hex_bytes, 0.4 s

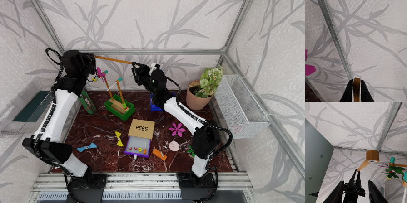R -100 402 578, -65 -22 73, -14 98 16, 39. L -319 368 621, -5 8 100, 23 -97 9, 10. Camera 878, 0 76 65, 100 0 0

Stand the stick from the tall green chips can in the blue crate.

8007F780D80880180891977D7C481B8027A479DFFF
